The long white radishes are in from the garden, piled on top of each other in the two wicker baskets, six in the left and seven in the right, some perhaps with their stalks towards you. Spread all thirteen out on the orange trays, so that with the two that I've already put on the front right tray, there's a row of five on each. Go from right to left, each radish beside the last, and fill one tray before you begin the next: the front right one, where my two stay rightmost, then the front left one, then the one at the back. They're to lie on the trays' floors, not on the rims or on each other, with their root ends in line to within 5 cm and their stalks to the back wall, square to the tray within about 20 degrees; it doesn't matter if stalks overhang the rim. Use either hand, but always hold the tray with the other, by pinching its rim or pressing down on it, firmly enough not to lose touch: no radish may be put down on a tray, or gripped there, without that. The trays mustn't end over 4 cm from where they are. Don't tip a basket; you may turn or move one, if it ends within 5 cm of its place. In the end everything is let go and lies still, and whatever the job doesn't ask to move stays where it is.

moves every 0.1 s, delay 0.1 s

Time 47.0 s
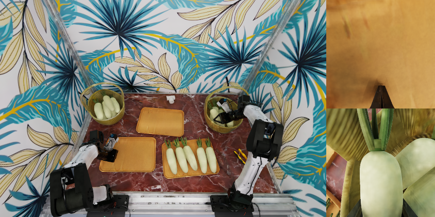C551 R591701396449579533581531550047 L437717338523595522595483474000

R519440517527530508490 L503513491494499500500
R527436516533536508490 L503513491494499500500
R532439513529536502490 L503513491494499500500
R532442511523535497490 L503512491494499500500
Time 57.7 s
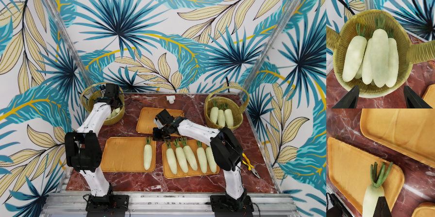C551 R490702360445584504582552524000 L427677404466574558584497553065

R503543494496500496500 L487505523524499501500
R504532494496500496500 L490502527518501501500
R505527495497501496500 L490510527511501500500
R506530494497501495500 L488519525505501500500
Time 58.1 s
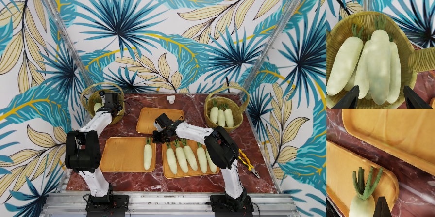C551 R490712360446584503583552523000 L424686409466563569583486553065

R509534493496501494500 L488524522
R513539491495501491500 L492513518503502500500
R516541489494502490500 L494501514504502500500
R516537489494502490500 L496495510504502500500
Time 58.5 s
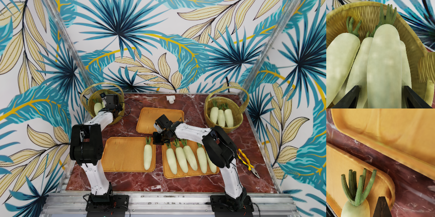C551 R490715360447585503583551523000 L422695413465564568583487555065

R518539487493501490500 L496494507503502500500
R518538487493501489500 L496496506503502500500
R519538486493501489500 L496496505503502500500
R520537486493501489500 L496497505502502500500
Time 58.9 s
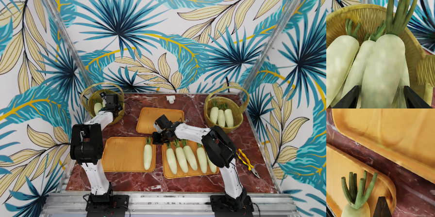C551 R490716360446584503583552523000 L421695414465563569583486555065

R520537486493502489500 L496497504502502500500
R520537486493502489500 L497498504502502500463
R520537486493501489500 L499498503501502500463
R520536486493501488500 L501499502501502501480
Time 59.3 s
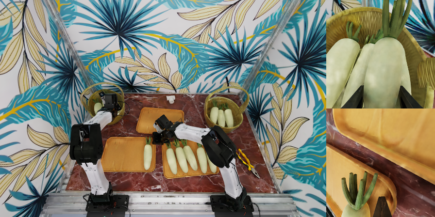C551 R489716360445584504582553523000 L420694415466563570583486554047

R521534486493501488500 L502499501501501501484
R522533486493501487500 L501499500501500500484
R522533486493502487500 L501500499500500500484
R522533486493502487500 L500490497502499502490
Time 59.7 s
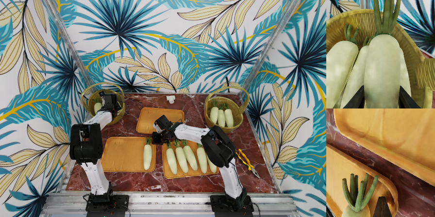C551 R489716361445583504581553523000 L420694416466562571584485553046

R522533486493501487500 L499478496505498505490
R522533486493501487500 L499466492508498507490
R522533486493501487500 L500455487511499509490
R522533486493501487500 L509453476510503508490
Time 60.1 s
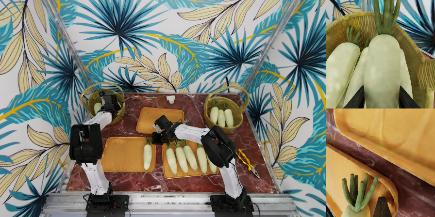C551 R489716361445583504581553523000 L420693415464560572584487553046

R522533486493501487500 L517455469508507507490
R522533486493501487500 L527469453504511506490
R522533486493501487500 L534481442500514505490
R522533486493501487500 L540493433497515504490
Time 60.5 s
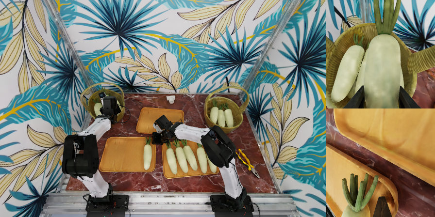C551 R489716361445583504581553523000 L425684404466554577588490546046

R522533486493501487500 L542498431496514503490
R522533486493501487500 L543507427495513502490
R522533486493501487500 L541515424493511502490
R522533486493501487500 L537520423492509502490
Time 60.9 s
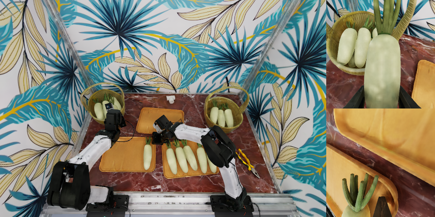C551 R489716361445583504581553523000 L437682385477554581594492532046

R522533486493501487500 L533523424493506502490
R522533486493501487500 L530526426493504502490
R522533486493501487500 L527530427494502502490
R522533486493501487500 L524531432494501502490
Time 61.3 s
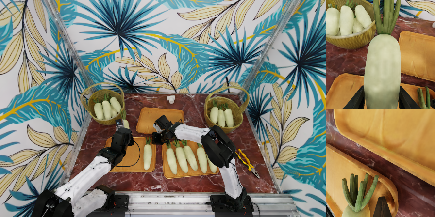C551 R489716361445583504581553523000 L456688359491558581599495514046

R522533486493501487500 L521531437495500502490
R522533486493501487500 L516528449496500502490
R522533486493501487500 L513524459498501502490
R522533486493501487500 L504524474499499503490
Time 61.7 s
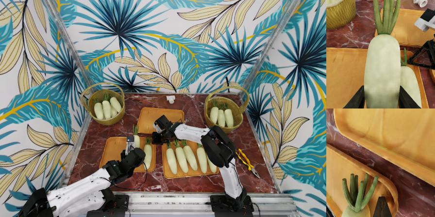C551 R489716361445583504581553523000 L468696342501562578600496502046

R522533486493501487500 L499527485500499504490
R522533486493501487500 L491525493500498505490
R522533486493501487500 L490518497501498504490
R522533486493501487500 L493506499502498502490
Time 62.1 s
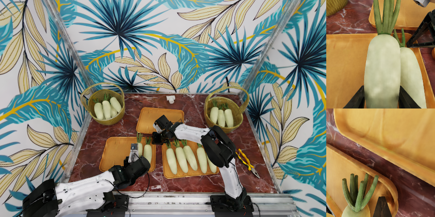C551 R489716361445583504581553523000 L471705334502565576600500497046

R522533486493501487500 L494502500502498501490
R522533486493501487500 L493501500502497502490
R522533486493501487500 L492501499502497502490
R522533486493501487500 L491502499501497503490
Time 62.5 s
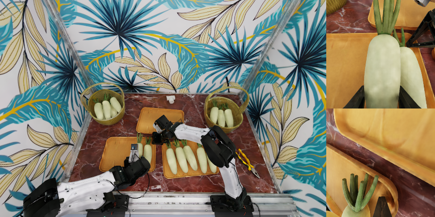C551 R489716361445583504581553523000 L472706335502565576600499497046

R522533486493501487500 L491501499502498503490
R522533486493501487500 L492501498501498502490
R522533486493502487500 L494501498
R522533486493501487500 L496499499
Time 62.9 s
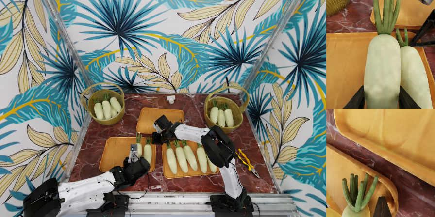C551 R489716361445583504581553523000 L470707335500564577600501499046

R522533486493501487500 L498500499
R522533486493501487500 L498501499
R522533486493501487500
R522533486493501487500
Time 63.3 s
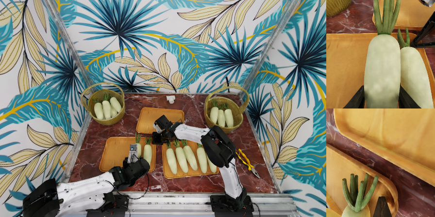C551 R489716361445583504581553523000 L470706335499564577600501500046

R522533486493501487500
R522533486493501487500
R522533486493501487500
R522533486493501487500 L504504499494501500490
R522533486493501487500 L507509499487502499490
R522533486493501487500 L510511502481501498490
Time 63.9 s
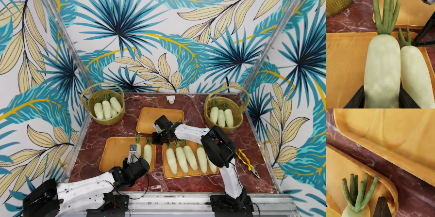C551 R489716361445583504581553523000 L469707334499565576600503499046

R522533486493501487500 L513509507478499497490
R522533486493501487500 L513510508483499496490
R522533486493501487500 L512512508489500496490
R522533486493501487500 L508515504495501497490
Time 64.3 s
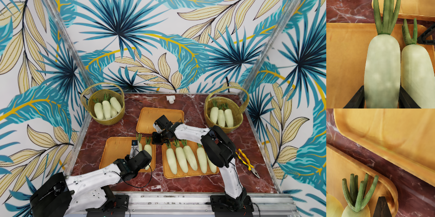C551 R489716361445583504581553523000 L470710337496577564600502504046

R522533486493501487500 L508515504499501497490
R522533486493501487500 L506514503500502498490
R522533486493501487500 L503516499498502499490
R522533486493501487500 L503514498497502500514
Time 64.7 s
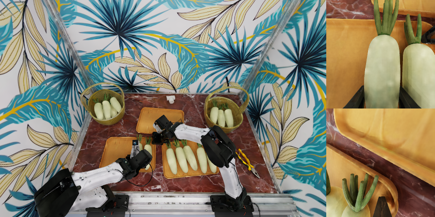C551 R489716361445583504581553523000 L471713338496577563600501505046

R522533486493501487500 L503513497496502500508
R522533486493501487500 L503511496496502500506
R522533486493501487500 L504506498497502498500
R522533486493501487500 L505504499498502498500
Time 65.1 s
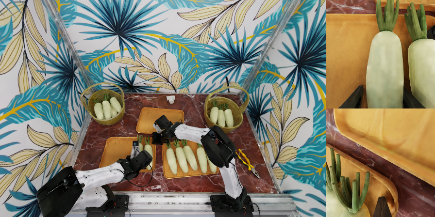C551 R489716361445583504581553523000 L470715337495578562600503504053

R522533486493501487500 L504504499498502498500
R522533486493501487500 L503503500
R522533486493501487500 L497492495497501502500
R522533486493501487500 L492481491496500504500
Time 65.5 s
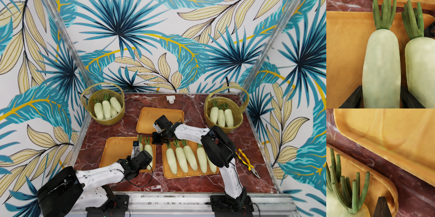C551 R489716361445583504581553523000 L471716337497579561600501503053

R522533486493502487500 L491464490497500504500
R522533486493502487500 L494449491
R522533486493501487500 L495450497
R522533486493501487500 L493457502499501503500
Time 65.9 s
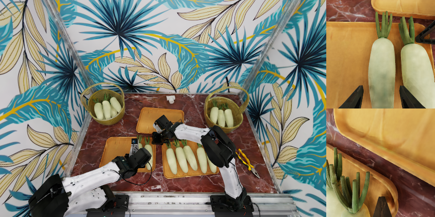C551 R489716361445583504581553523000 L470707336497579561600501503053

R522533486493501487500 L486467517499499504500
R522533486493501487500 L481472531500498503500
R522533486493501487500 L474470549501494502509
R522533486493501487500 L472468560502493502509
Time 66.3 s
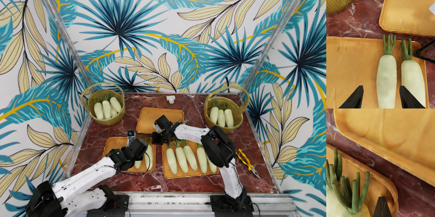C551 R489716361445583504581553523000 L466695343493579561600502509055

R522533486493501487500 L471467568503490501505
R522533486493501487500 L471467571504489500500
R522533486493501487500 L470469572505488499500
R522533486493501487500 L468472572505487499500
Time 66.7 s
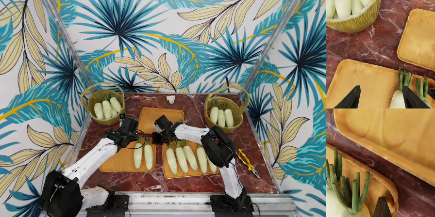C551 R489716361445583504581553523000 L454688364482579558597503525062

R522533486493501487500 L468475571504487500500
R522533486493501487500 L468477570504487500500
R522533486493501487500 L471480563503488501500
R522533486493501487500 L472484554502489501500
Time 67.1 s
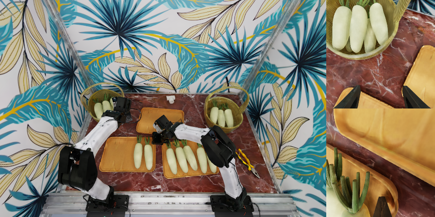C551 R489716361445583504581553523000 L443682388473577558591501541062

R522533486493501487500 L477487541501491501500
R522533486493501487500 L480489531501492501500
R522533486493501487500 L486491518501494501500
R522533486493501487500 L491492511501496501500
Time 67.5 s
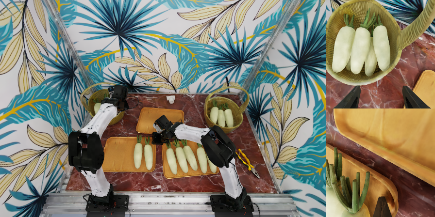C551 R489716361445583504581553523000 L437679403469576557588500548062

R522533486493501487500 L494494504500497501500
R522533486493501487500 L495494503500497501500
R522533486493501487500 L495495502500497501500
R522533486493501487500 L495495502501497501500
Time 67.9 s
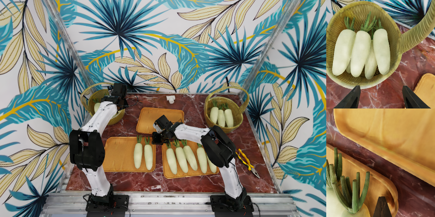C551 R489716361445583504581553523000 L436679404468576556588501548062

R522533486493501487500 L495495502501497501500
R522533486493501487500 L495495502501497501500
R522533486493501487500 L496496502
R522533486493501487500 L497497501
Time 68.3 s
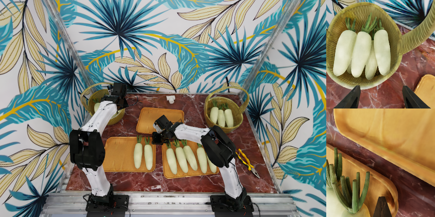C551 R489716361445583504581553523000 L436678404468576556587501549062

R522533486493501487500 L498499500
R522533486493501487500
R522533486493501487500
R522533486493501487500
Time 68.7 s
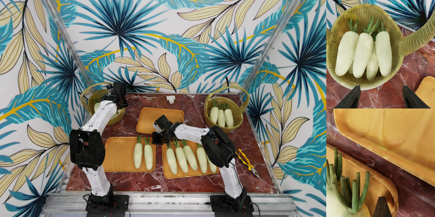C551 R489716361445583504581553523000 L435678404466576556586501551062

R522533486493501487500
R522533486493501487500 L503502505503501493488
R522533486493501487500 L506505509505502485488
R522533486493501487500 L506509515509503474494
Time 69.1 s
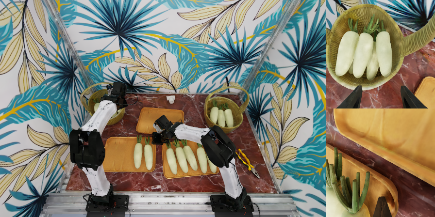C551 R489716361445583504581553523000 L435678405467576556586499551054

R522533486493501487500 L506512518512505465500
R522533486493501487500 L502516518512506463500
R522533486493501487500 L501514517512506464500
R522533486493501487500 L500514519508507472500
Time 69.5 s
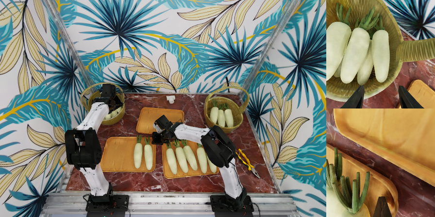C551 R489716361445583504581553523000 L430683408487578561580472552051

R522533486493501487500 L500521520503508480500
R522533486493501487500 L501529522499508488500
R522533486493501487500 L501528524498507493500
R522533486493501487500 L507522523501505496500
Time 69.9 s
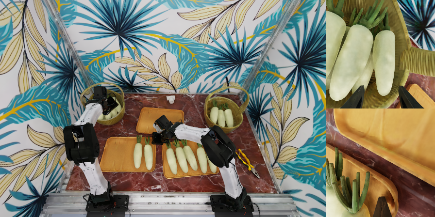C551 R489716361445583504581553523000 L425690412501579561574459553051

R522533486493501487500 L512518520504504498500
R522533486493501487500 L516519515504504499500
R522533486493501487500 L517520513504503499500
R522533486493501487500 L519520508502504499500
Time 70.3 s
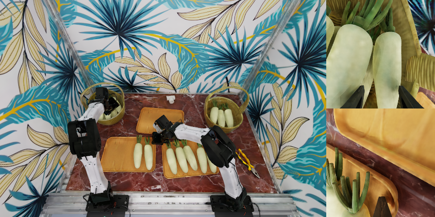C551 R489716361445583504581553523000 L425698418503579561574457552051

R522533486493501487500 L517518503500504499500
R522533486493501487500 L513512501500503499500
R522533486493501487500 L509507500501503499500
R522533486493501487500 L509505500
